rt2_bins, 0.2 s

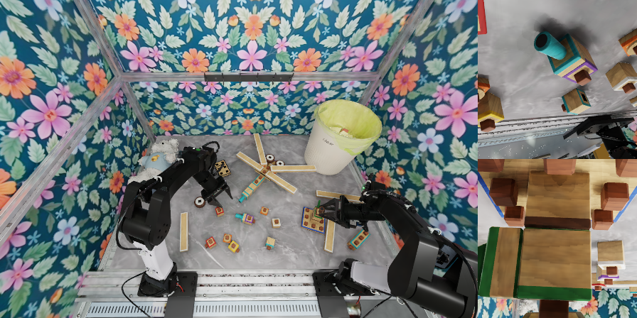R 230 -273 113, 28 67 -68, -94 34 -6, 30. L 267 113 132, -30 -53 -79, 54 -78 32, 50. Camera -46 62 799, 62 0 -78, 0 -100 0

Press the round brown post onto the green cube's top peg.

0 129 127 129 137 126 130 255 128 128 128 128 128 128 111
